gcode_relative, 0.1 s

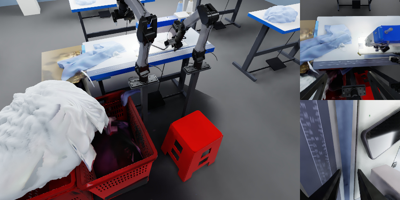R 292 -169 21, 33 9 -94, 94 -1 33, 42. L 276 259 317, 51 -2 -86, -3 -100 0, 92. Camera -860 528 815, 62 -26 -74, -38 -93 1

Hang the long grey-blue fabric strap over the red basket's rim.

T1 G91 G1 X-0.8 Y0.2 Z-0.1 A0.1 B0.3 C0.0 S36.4
